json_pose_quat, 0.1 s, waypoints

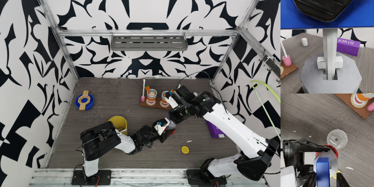R 228 -121 242, 32 18 -93, 48 -88 0, 28. L 225 -119 142, 48 -87 -9, -87 -48 0, 48. Camera -151 59 883, 64 -1 -77, -1 -100 1
{"right": {"position": [0.228, -0.121, 0.242], "rotation": [0.049, -0.951, -0.245, -0.182], "gripper": 0.028}, "left": {"position": [0.225, -0.119, 0.142], "rotation": [0.342, 0.636, -0.375, 0.581], "gripper": 0.048}}

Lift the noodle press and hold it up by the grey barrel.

{"right": {"position": [0.219, -0.127, 0.238], "rotation": [0.044, -0.951, -0.253, -0.174]}, "left": {"position": [0.226, -0.118, 0.139], "rotation": [0.337, 0.641, -0.376, 0.578], "gripper": 0.005}}
